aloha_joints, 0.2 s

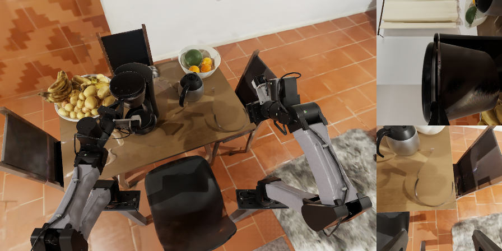R joints 14 60 75 -62 5 -8, 271 -255 285, 68 9 -73, 28 -95 15, 75. L joints -2 38 24 14 16 90, 300 259 273, 95 -31 -1, 0 0 -100, 0. Camera -186 19 885, 53 -2 -85, -1 -100 2
[-0.040, 0.657, 0.422, 0.246, 0.278, 1.569, 0.00, 0.244, 1.042, 1.311, -1.078, 0.092, -0.138, 0.81]

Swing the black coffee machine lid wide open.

[-0.048, 0.693, 0.521, 0.170, 0.257, 1.562, 0.00, 0.426, 0.984, 1.196, -0.947, 0.250, -0.106, 0.75]
